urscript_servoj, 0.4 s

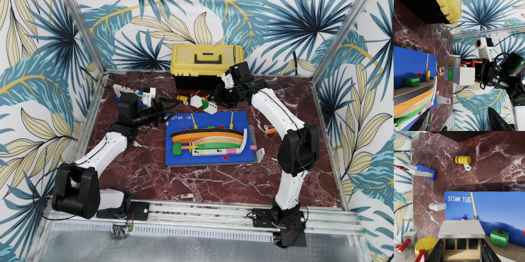R joints 25 109 99 -44 -25 35, 416 -30 197, 29 62 -73, 6 -77 -63, 37. L joints -11 72 43 13 45 -70, 339 117 243, 52 -83 -21, -1 -25 97, 61. Camera -179 10 979, 50 2 -87, 5 -100 1
servoj([0.4349, 1.8975, 1.7283, -0.7617, -0.4357, 0.6164]) # right
rq_move(153) # right
servoj([-0.1885, 1.2545, 0.7437, 0.2317, 0.7919, -1.2138]) # left
rq_move(90) # left

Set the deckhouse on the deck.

servoj([0.5492, 2.1075, 1.9435, -1.1299, 0.1060, 0.4572]) # right
rq_move(255) # right
servoj([-0.0671, 1.2588, 1.0947, -0.7075, 0.6645, -0.5458]) # left
rq_move(91) # left
